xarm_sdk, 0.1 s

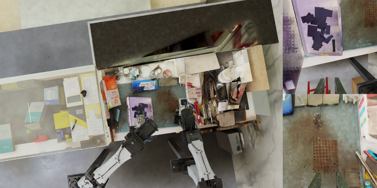R 329 -294 76, 51 5 -86, -8 -99 -10, 24. L 272 -74 184, 11 -16 -98, -14 -98 14, 17. Camera 401 -88 1298, 4 -1 -100, -15 -99 0
right.set_servo_cartesian([329.5, -293.5, 75.6, -173.3, -29.8, -8.0])
right.set_gripper_position(220)
left.set_servo_cartesian([271.8, -73.9, 183.9, 171.9, -7.3, -6.9])
left.set_gripper_position(159)

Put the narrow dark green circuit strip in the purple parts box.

right.set_servo_cartesian([329.4, -293.5, 75.4, -173.3, -29.7, -8.0])
right.set_gripper_position(209)
left.set_servo_cartesian([289.5, 6.8, 217.4, 174.1, -8.3, -14.5])
left.set_gripper_position(169)
